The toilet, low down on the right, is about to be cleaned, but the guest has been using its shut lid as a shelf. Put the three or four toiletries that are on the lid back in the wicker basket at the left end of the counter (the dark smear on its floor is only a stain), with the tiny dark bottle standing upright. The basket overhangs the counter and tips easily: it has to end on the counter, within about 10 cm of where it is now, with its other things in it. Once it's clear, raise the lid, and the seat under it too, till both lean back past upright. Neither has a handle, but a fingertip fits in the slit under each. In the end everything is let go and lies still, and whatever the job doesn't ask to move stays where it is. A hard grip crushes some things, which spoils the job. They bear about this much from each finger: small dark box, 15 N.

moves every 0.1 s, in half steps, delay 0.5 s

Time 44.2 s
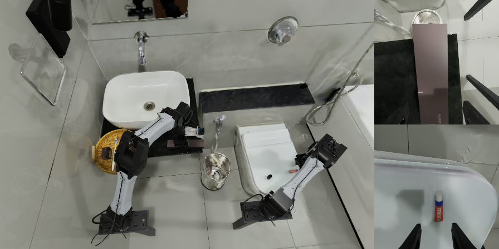C559 R666814357501600501517501401039 L494740367525597499500499400066

R491522492498500502492 L494508497500500502492
R488522490497500504492 L493508497500500502492
R486522489497500504492 L493508495500500502492
R486522489497500504492 L493508495500500502492
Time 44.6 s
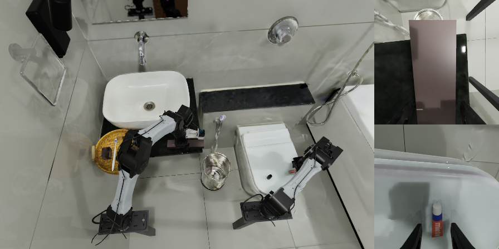C559 R665821356500600500516500401035 L495745368526597500500500400056

R486522489497500504492 L493506495500500502492
R488518490497500504492 L496500499500500502492
R493510495500500502492 L496498501500500502492
R495506495500500500494 L496480499502500502492
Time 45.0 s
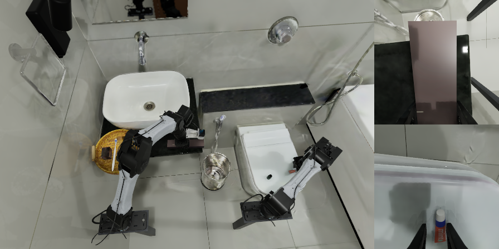C559 R665822356501600500516500401023 L495746368526597500500500400045

R495506495500500500495 L498462500502500500492
R495488495498500502495 L496434501502500500495
R493468493498500502495 L496408501502498500495
R493440495498500502506 L485384503504490499506
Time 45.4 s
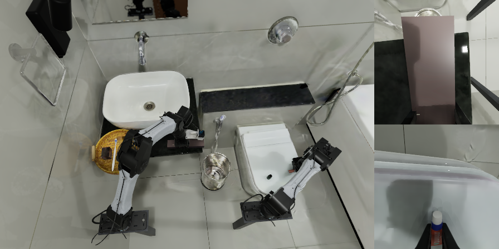C559 R664823355499600500516500401013 L494746368525597500501500400037

R496412497 L473370501506482499500
R508378512503498496500 L445374492504462499500
R521348528506494491500 L423384490504448499500
R506336536508482491500 L395408487504430501500
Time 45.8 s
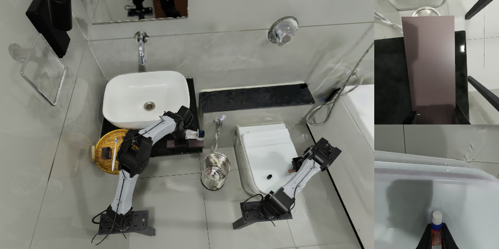C559 R663823354498600499516499401013 L494743367524597498501498400037

R482338533508470491500 L382432480502420502500
R436354529505450495500 L382448480502416502500
R403368527502432498500 L386450487504414501500
R389376530503422496500 L385450493508412499500
